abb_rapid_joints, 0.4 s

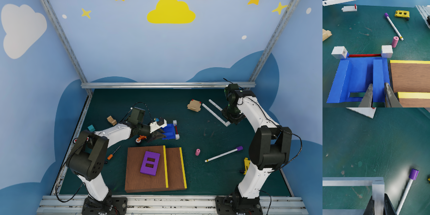R joints 3 106 92 -67 13 55, 384 -332 141, 16 -22 -96, -81 -59 0, 15. L joints -23 100 57 -9 51 43, 316 33 114, 6 -86 -50, -100 -9 3, 15. Camera -126 36 892, 63 1 -78, 0 -100 -1
T_ROB_R: MoveAbsJ [2.7,106.2,91.9,-66.8,12.7,54.5], vmax, fine, tool0;
T_ROB_R: g_MoveTo 14.9;
T_ROB_L: MoveAbsJ [-23.0,100.0,56.8,-8.9,50.7,42.7], vmax, fine, tool0;
T_ROB_L: g_MoveTo 14.9;

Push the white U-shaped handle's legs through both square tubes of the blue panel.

T_ROB_R: MoveAbsJ [8.2,96.9,84.3,-68.1,11.3,44.9], vmax, fine, tool0;
T_ROB_R: g_MoveTo 0.0;
T_ROB_L: MoveAbsJ [-20.7,82.2,40.6,-5.4,51.2,40.1], vmax, fine, tool0;
T_ROB_L: g_MoveTo 0.0;
